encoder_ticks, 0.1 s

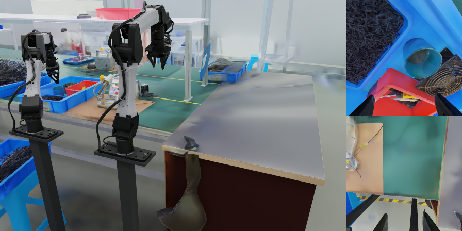R joints 0 99 113 -88 -7 2, 355 -210 266, 29 12 -95, 0 -99 -13, 39. L joints 34 134 131 -80 7 -99, 412 481 112, 17 -3 -99, 73 68 10, 72. Camera -773 -751 556, 85 35 -40, 38 -92 0
2046,3180,3339,1052,1973,2072,39,2433,3576,3535,1142,2131,925,72

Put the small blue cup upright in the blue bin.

2046,3180,3339,1052,1973,2072,40,2428,3437,3453,1138,2132,919,91
